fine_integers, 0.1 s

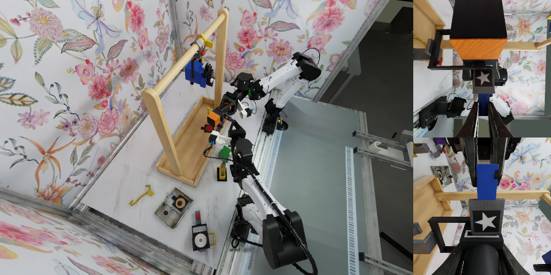R 250 -38 260, 31 95 -2, 3 1 100, 46. L 173 10 266, 43 -90 1, 2 2 100, 15. Camera 92 508 883, 22 -52 -83, -92 -38 -1
25025,-3751,25969,3562,20833,20477,4588,17296,1035,26573,15244,3678,3245,1500

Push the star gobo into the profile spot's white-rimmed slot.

25316,-3922,26002,3693,20734,20382,3196,17005,927,25968,15416,3561,3114,0
